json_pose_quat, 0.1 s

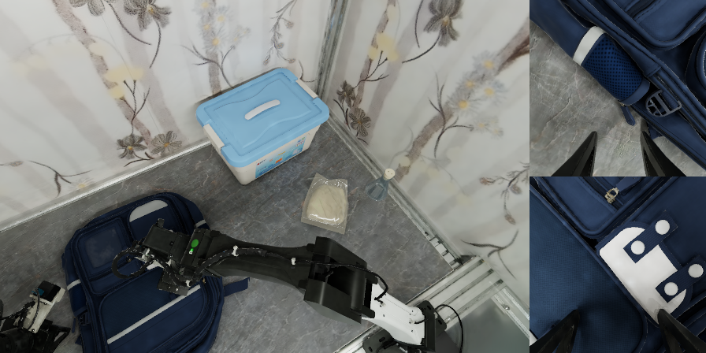R 396 105 52, 29 35 -89, 77 -64 0, 85. L 396 397 46, 21 -22 -95, -71 -70 1, 48. Camera 145 -9 787, 44 -24 -87, -48 -88 0
{"right": {"position": [0.396, 0.105, 0.052], "rotation": [0.098, -0.880, -0.414, -0.212], "gripper": 0.085}, "left": {"position": [0.396, 0.397, 0.046], "rotation": [0.062, 0.912, -0.380, 0.140], "gripper": 0.048}}

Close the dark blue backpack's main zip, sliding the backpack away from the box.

{"right": {"position": [0.386, 0.101, 0.035], "rotation": [0.087, -0.883, -0.421, -0.187]}, "left": {"position": [0.394, 0.393, 0.031], "rotation": [0.064, 0.914, -0.377, 0.136]}}
